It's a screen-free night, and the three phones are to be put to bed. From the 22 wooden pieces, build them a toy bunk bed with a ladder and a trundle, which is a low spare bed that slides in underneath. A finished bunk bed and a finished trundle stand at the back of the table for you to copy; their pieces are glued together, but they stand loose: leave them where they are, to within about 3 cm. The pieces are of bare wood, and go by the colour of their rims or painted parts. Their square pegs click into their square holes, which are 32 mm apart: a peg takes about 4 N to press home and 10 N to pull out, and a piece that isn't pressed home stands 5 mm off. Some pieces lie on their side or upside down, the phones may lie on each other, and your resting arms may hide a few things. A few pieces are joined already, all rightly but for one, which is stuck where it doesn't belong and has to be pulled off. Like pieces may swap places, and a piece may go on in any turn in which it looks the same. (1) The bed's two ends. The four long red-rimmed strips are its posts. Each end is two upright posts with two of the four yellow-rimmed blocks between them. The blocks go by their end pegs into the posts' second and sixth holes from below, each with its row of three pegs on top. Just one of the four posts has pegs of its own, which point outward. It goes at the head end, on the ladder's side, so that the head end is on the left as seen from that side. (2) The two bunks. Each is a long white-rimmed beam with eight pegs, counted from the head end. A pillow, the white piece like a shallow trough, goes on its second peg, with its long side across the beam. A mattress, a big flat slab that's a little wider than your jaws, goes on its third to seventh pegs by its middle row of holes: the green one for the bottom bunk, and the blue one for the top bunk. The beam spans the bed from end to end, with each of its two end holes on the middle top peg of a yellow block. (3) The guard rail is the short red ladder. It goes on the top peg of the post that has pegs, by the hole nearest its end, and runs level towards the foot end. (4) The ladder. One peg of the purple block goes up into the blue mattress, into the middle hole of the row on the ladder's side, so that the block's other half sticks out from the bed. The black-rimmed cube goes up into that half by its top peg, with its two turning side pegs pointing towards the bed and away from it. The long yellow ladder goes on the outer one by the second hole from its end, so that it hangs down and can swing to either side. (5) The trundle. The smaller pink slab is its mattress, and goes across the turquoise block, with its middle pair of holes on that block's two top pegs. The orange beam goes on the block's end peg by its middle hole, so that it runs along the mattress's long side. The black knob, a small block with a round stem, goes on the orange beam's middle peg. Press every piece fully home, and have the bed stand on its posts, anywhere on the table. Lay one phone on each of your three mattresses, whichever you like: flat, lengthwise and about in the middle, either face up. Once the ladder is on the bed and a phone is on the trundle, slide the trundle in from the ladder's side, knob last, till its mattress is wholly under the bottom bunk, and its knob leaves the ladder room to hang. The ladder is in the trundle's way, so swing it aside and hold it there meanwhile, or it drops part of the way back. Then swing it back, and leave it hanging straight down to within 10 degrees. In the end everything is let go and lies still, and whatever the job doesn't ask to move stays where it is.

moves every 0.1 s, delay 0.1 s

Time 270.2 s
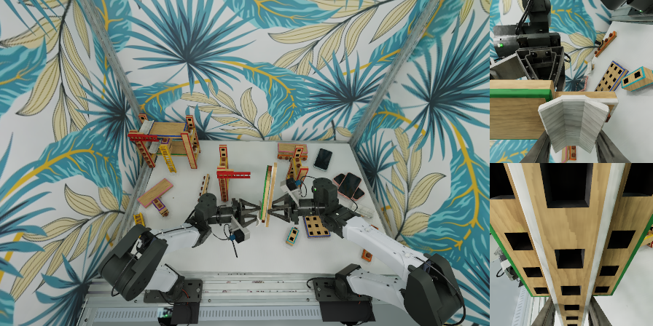C551 R525670333403524510519536591031 L518676333600505509499593463043

R492485499508497505490 L508494483502510498490
R492485499508497505490 L508494483502510498490
R492486499508497505490 L508494483502510498490
R492486499507497505490 L508494483502510498490
R492486499508497505490 L508494483502510498490
R492486499508497505490 L508494483502510498490
R492486499507497505490 L508494483502510498490
R492486499507497504490 L508494483502510498490
R492486499507497504490 L508494483502510498490
R492486499507497504490 L508494483502510498490
R492486499507497504490 L508494483502510498490
R492486499507497504490 L508494483502510498490
R492486499507497504490 L508494483502510498490
R492486499507497504490 L508494483502510498490
R492486499507497504490 L508494483502510498490
R494489499506498504490 L504496487501508499490
R495491499505498503490 L501497491501506499490
R496493499504498503490 L499498493501505499490
R497494499503499502490 L497498495501504499490
R498495499502499502490 L495499497501503500490
R499497499 L494500499500502500490
R499498499501499501490 L492500501500501500490
R500500499500500501490 L490501503500500500490
L491502502
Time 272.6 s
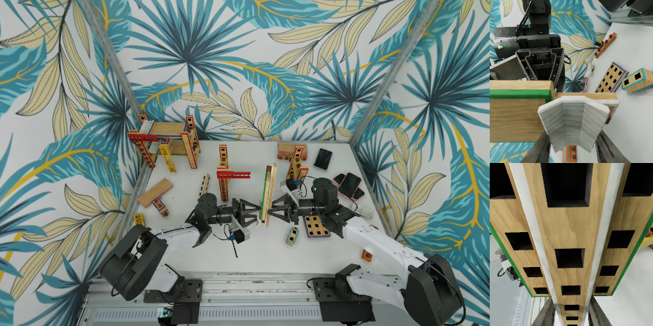C551 R525670333403524510518536591031 L518676333600505508499593463043

L491501502
L492502502
L492502502
L492502502
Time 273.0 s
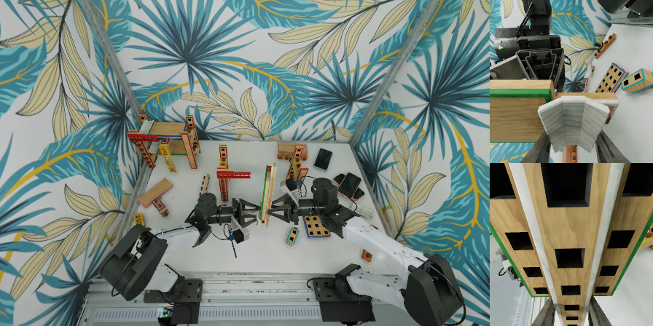C551 R525670333403523510518536591031 L518676333600504508499593464043

L492502502
R502501500 L493503502
R502502500 L494503502
R502502500 L495503501
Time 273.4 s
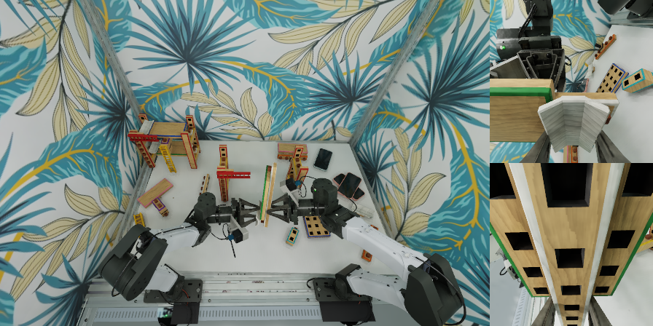C551 R524669333403522510518535592031 L517675333600504507499593464043

R502502498 L495504501
R502503498 L496504501
R502503498 L496504501
R502503498 L496504501
R502503498 L496505501
R502503498 L496505501
R502504498 L496505501
R502504498 L496505501
R502503498 L496505501
R502503498 L496505501498499501523
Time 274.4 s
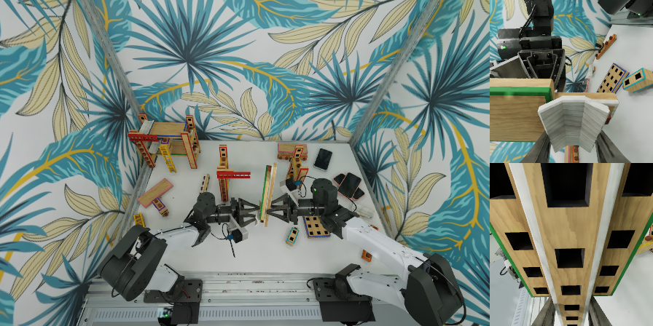C551 R524669333403522510518535592031 L517675333600504507499594465043

R502504498 L497505501498499501523
R502503498 L497505501498498501521
R502504500 L500504497
R502504501 L502503496
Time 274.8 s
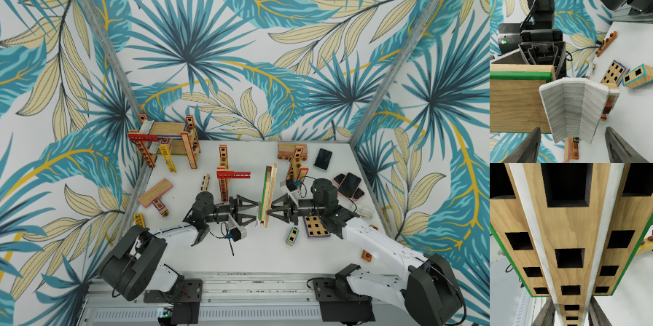C551 R524669332403521509516535592031 L516676334600504509499593464065

R502504501 L502500498
R501503501
R500502501 L502500499
hold
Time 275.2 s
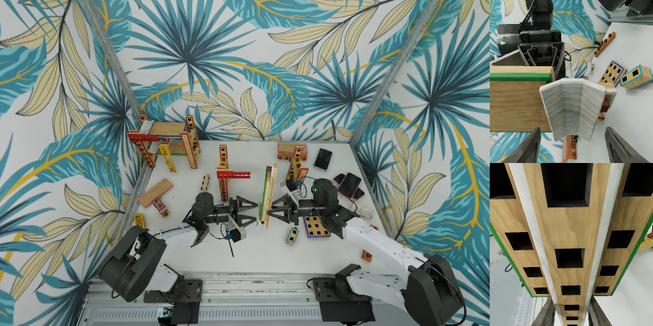C551 R525670332403522509517537591031 L516676334600505508499593463065

hold
hold
hold
R507513510514502492490
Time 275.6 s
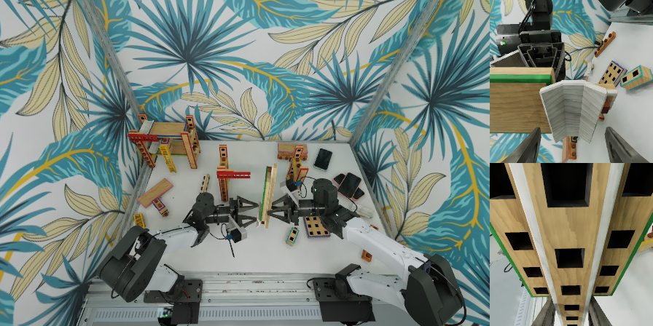C551 R525670332403523509517536592031 L516676334600505509499593463065

R514525518528503486490
R522532523532504481490
R526534525532504480490
R524530520523504483490
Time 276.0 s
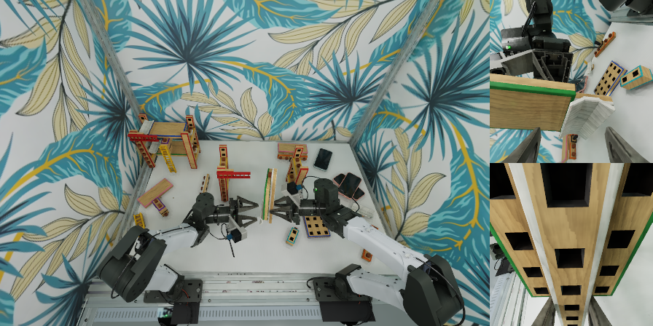C551 R530676338407532520524508597031 L516676334600505509499593463065

R522526515516503486490
R513517508509502491490 L485502509496494501500
R507511504504500495490 L470504519491488502500
R502506500 L470500521487479499500
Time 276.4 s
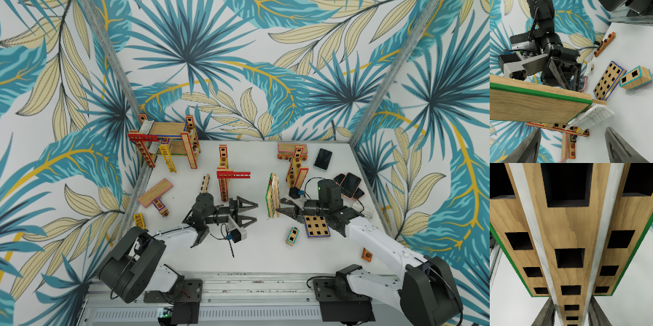C551 R536681342412539528527491596031 L513676335599505512500592461065

R501504500 L479496519484473496500
R500504500 L500495511481472493500
R500503500 L514495510480471490500
R500503500 L517493510479469486500
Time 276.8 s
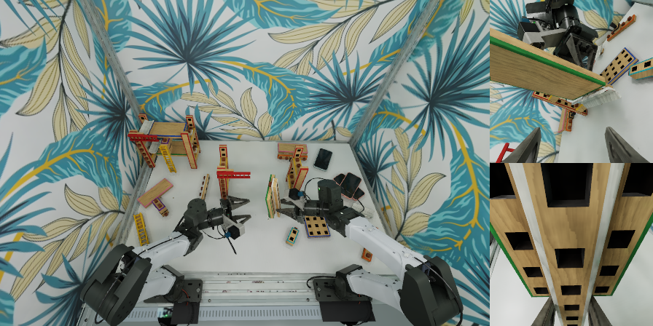C551 R536682342412539528526490596031 L512674336594504533514585449065

R500503500 L513491510480466483500
R500502500 L505479512483464478500
L499468513485463474500
L493463514487464470500
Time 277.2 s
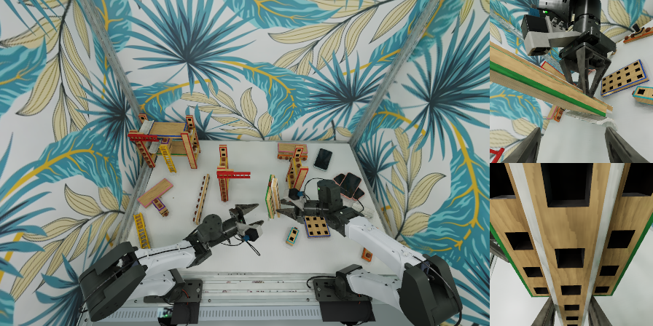C551 R536683342412540527526491596031 L519673332584502554537570439065

L490460513488466467500
L490458511488468465500
L490456509489470464500
L489457506488471462495
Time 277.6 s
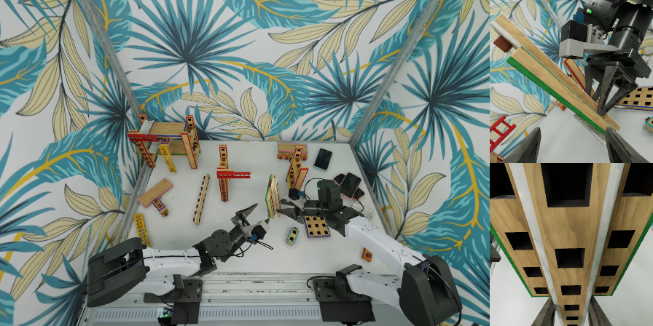C551 R536683342413540527526491596031 L520667330567492574567549445065

L488463504488472462495
L488472500486473463491
L488478496485475463494
L490486490484478465493
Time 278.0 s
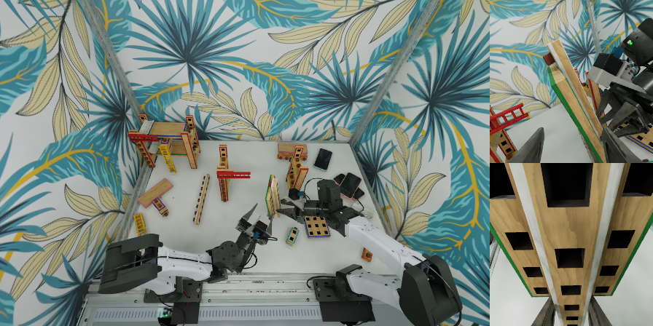C551 R536683342412540527526491596031 L520660328544486588589518458055

L494493486484481467500
L505507485486488477492
L515517486488493485494
L510508503492493489489
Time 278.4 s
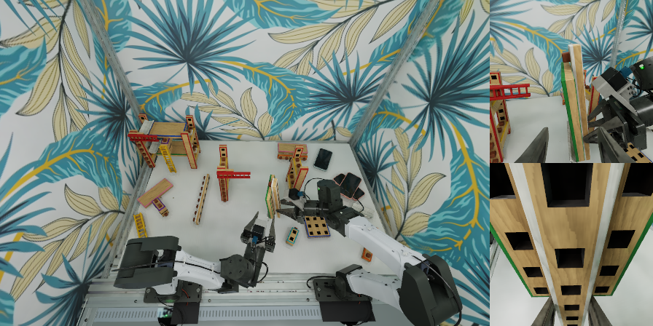C551 R536682341412540527526492596031 L522661321531490595594491468046

L503495518495492490492
L499490519497493493495
L499493515499495496500
L501496507
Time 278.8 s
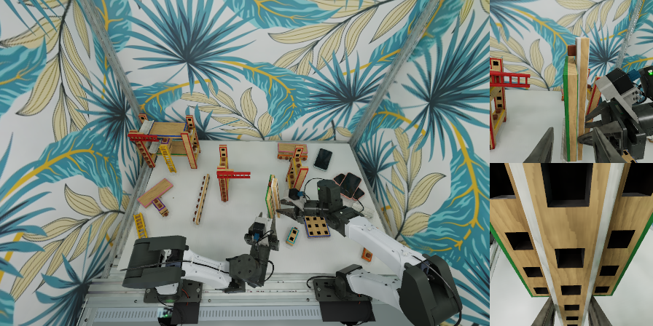C551 R536682341412540527526492596031 L522661324525492597595481474039

L501496504
L501496504
L501496505
L501496504
L502497503
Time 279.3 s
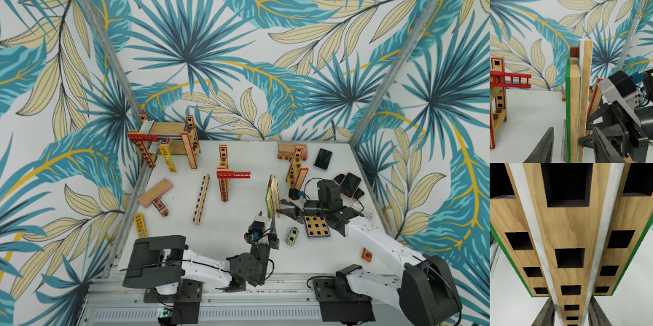C551 R536682341412540527526492596031 L522660325524492597595480475039

L502499501
hold
L501502500
L501502500
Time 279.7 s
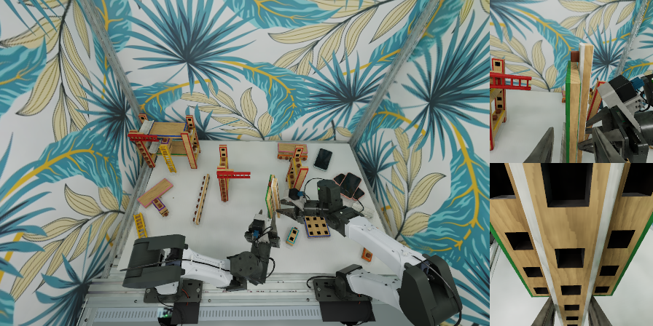C551 R536682341412540527526492596031 L522659325523492597595480475039

hold
hold
hold
hold
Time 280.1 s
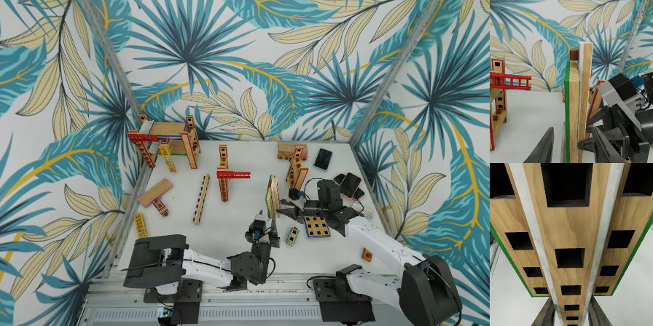C551 R536682341412540527526492596031 L523660325523492597595481476039

L505501507500503501500
L510502513499504502500
L510502511499505502500
L510500511499505501500
L508499510500505500500
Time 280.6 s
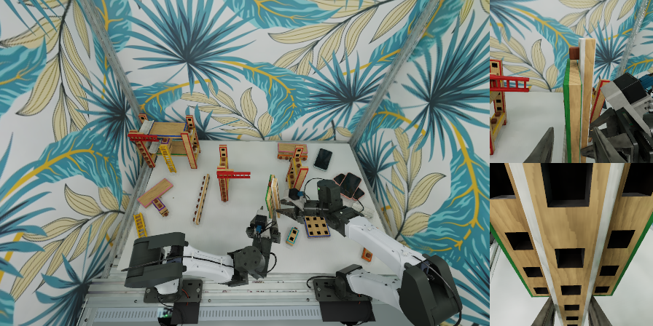C551 R536682341412540527526492596031 L524661329525493597595484475039

L506496511500504499500
L505495510500502498500
L504495507500502498500
L503495507
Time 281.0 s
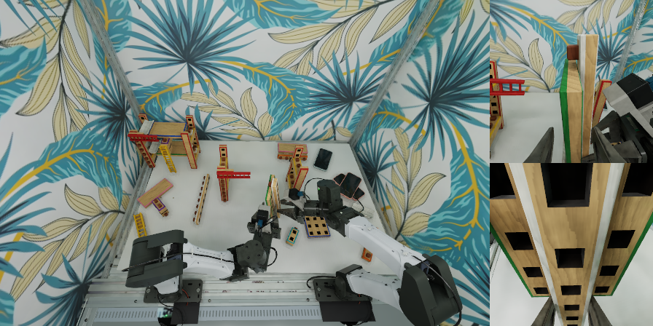C551 R536682341412540527526492596031 L525660333525493597595483474039

L502496507500501498500
L502496507
L502496505500500498500
L503498503
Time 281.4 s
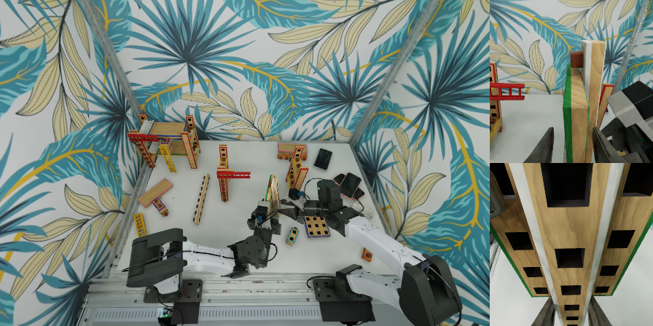C551 R536682341412540527526492596031 L525659336524492597595483475039

L503499501
L502500500
L502500500
L502500500
L502500500
L502500500499501499462
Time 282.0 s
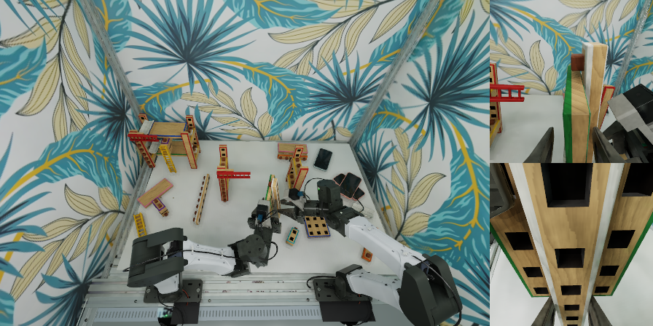C551 R536682341412540527526492596031 L525659336524492597595482475039

L502500499499501499462
L501500499499501500483
L500500500500500500485
L500500499500500500485
